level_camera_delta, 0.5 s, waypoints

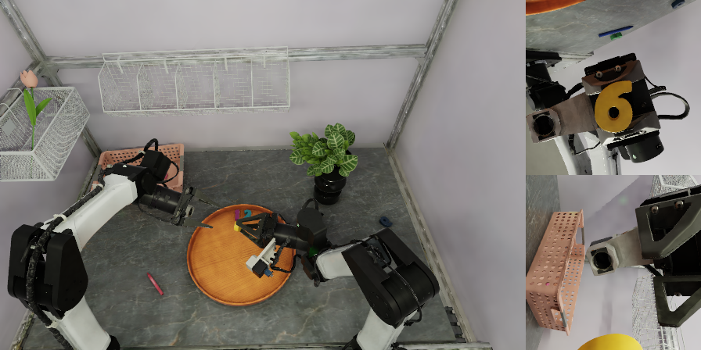R -66 700 416, -96 3 26, -5 -100 -7, 34. L -143 662 425, 90 42 -13, 30 -38 88, 52. Camera 876, -1 76 64, 100 2 0

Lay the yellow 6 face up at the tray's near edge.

R500498500500500500496 L535528498502500500501
